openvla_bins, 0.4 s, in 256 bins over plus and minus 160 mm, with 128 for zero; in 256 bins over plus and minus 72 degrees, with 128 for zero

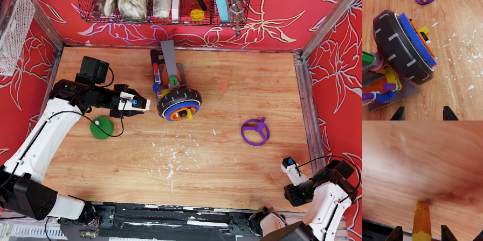R 391 259 799, -1 39 92, 96 -27 12, 40. L -131 -48 743, 69 12 71, -15 99 -2, 37. Camera 890, -1 -38 -93

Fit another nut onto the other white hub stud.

128 128 128 128 128 128 109 128 128 128 128 128 128 101
